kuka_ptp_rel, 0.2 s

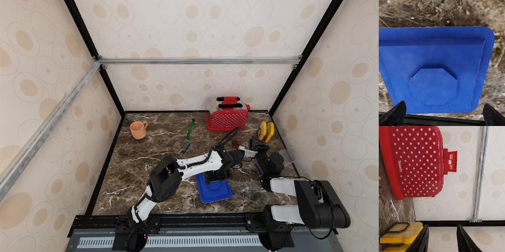R joints 1 77 12 66 -9 -89, 361 -281 186, 99 15 0, 0 -3 100, 35. L joints -64 124 104 -68 0 -74, 184 -80 80, 2 -4 -100, 17 -98 5, 93. Camera -121 66 879, 64 -1 -77, -1 -100 0

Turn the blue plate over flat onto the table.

R: GRIP(33.8)
L: PTP_REL {A1 0.10, A2 -0.23, A3 -0.41, A4 0.32, A5 -0.04, A6 0.30}
L: GRIP(93.6)
